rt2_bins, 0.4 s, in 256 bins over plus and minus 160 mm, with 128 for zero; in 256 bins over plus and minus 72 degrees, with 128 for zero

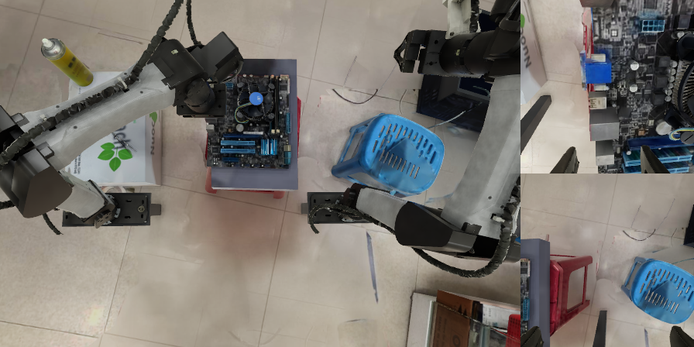R 275 -355 309, 45 1 -89, -2 -100 -2, 92. L 227 49 125, 9 -10 -99, 0 -100 10, 47. Camera -5 -12 808, 12 -8 -99, -1 -100 8

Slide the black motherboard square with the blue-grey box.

0 128 128 128 128 128 128 0 128 128 103 135 134 128 128
